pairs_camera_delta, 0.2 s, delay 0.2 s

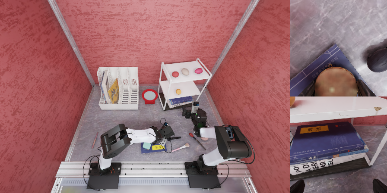R 351 91 926, -2 -55 84, 100 -1 2, 91. L 110 306 857, 20 34 92, 85 41 -33, 55. Camera 884, 0 -63 -78

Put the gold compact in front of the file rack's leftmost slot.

L: position x=-16 y=-18 z=-19 rotation rx=-0.4 ry=-0.6 rz=+1.4 grip=-16
